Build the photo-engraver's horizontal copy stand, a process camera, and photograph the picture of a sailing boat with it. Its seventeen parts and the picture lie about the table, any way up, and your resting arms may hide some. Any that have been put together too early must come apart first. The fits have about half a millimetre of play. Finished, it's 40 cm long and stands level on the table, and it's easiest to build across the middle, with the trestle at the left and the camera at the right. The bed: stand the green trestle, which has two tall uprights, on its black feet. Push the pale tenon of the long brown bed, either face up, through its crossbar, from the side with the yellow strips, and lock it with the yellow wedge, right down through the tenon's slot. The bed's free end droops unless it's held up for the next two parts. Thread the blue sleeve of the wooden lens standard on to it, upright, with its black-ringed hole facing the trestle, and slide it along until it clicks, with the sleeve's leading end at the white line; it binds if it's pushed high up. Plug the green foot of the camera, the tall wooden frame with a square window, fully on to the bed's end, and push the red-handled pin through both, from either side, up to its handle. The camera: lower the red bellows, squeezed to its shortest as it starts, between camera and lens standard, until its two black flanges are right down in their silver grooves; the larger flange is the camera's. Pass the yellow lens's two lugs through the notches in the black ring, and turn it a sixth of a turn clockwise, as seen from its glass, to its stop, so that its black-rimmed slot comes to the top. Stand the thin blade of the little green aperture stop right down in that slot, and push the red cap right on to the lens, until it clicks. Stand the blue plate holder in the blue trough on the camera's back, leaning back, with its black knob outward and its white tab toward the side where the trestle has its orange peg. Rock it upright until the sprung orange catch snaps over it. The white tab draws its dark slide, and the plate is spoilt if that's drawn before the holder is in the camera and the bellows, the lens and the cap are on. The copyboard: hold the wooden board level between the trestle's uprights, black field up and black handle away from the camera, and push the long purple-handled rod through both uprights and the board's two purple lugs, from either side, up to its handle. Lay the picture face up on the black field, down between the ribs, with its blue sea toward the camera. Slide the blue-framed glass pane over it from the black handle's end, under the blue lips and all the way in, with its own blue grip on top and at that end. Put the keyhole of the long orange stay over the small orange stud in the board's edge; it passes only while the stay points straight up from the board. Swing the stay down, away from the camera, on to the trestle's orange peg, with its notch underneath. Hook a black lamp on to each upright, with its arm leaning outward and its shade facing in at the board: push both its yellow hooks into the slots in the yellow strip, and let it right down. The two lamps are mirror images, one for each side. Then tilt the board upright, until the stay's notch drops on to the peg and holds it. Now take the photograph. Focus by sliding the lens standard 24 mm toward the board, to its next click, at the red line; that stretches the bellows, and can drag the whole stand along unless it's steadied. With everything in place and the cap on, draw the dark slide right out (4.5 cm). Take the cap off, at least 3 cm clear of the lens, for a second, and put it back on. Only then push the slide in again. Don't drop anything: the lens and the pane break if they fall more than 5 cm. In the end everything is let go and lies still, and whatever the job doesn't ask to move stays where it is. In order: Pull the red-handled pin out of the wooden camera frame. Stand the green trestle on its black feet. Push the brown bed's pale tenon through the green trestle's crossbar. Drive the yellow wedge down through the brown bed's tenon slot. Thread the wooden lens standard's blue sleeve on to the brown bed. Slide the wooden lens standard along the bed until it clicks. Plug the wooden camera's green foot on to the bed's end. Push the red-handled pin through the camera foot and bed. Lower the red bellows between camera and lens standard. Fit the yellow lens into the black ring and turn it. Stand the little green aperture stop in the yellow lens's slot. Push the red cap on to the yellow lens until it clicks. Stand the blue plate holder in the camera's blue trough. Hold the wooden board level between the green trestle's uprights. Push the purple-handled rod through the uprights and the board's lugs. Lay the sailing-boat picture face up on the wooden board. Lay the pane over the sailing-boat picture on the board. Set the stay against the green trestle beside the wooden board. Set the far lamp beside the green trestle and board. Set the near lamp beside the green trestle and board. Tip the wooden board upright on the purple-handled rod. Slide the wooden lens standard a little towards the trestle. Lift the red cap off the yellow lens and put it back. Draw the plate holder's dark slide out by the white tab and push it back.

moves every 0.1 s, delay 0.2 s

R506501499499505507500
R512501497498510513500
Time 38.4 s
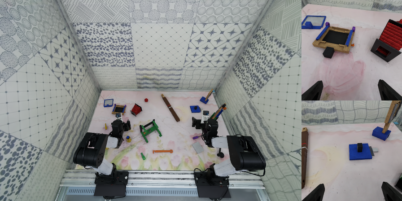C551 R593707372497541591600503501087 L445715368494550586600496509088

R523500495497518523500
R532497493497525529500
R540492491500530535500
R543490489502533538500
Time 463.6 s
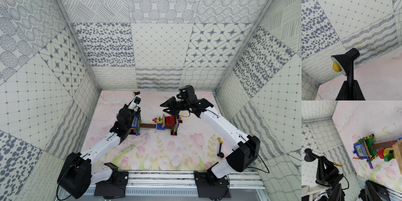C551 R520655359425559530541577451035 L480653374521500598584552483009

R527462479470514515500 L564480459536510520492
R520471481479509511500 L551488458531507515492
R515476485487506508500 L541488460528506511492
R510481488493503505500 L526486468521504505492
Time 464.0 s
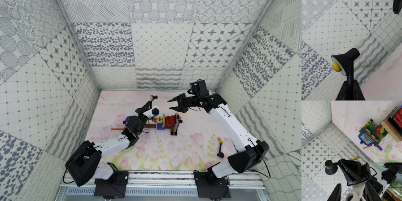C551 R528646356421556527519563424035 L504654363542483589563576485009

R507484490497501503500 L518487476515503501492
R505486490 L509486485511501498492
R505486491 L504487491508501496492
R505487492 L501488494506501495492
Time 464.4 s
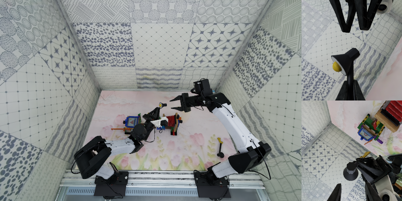C551 R529644355420555525515558420035 L512655355548476584555583493009

R505487492 L500488495505501495492
R504488493 L501489495504501495492
R503492495 L501491495504501495492
R501497498 L501492496503501496492
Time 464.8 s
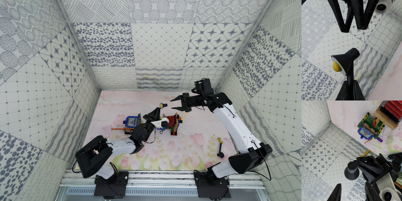C551 R530642354420554525514559420035 L512654355547474584556583495009

L501493497503501497492
R500503501 L500495498
R499502502 L500497499
R499502502
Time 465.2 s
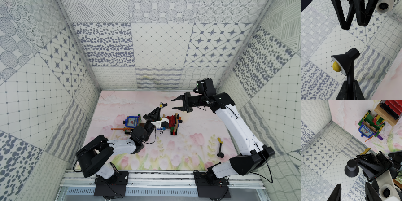C551 R531640353419553525514559420035 L512652355546469583559581497009

R500502502
R500502502 L501501499
R499502502 L502501499
R499502501 L501502500
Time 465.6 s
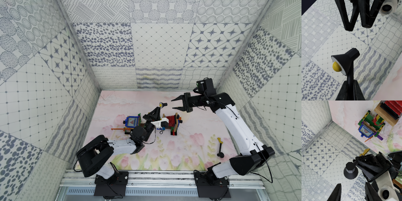C551 R531640353419553525514559421035 L512651354547469583559581497009

R499502501 L501502500
R499502501
R499502501
R499502501
R500502501
R500502502
R500501501
R499501501
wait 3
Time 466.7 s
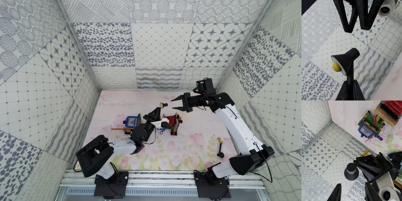C551 R531641353419553525514559421035 L512652354547469583559581497009

hold
R492503506502501501500
R485504510504501502500
R486506511504502502500
R485509509
R487510507
R487510506499502500500
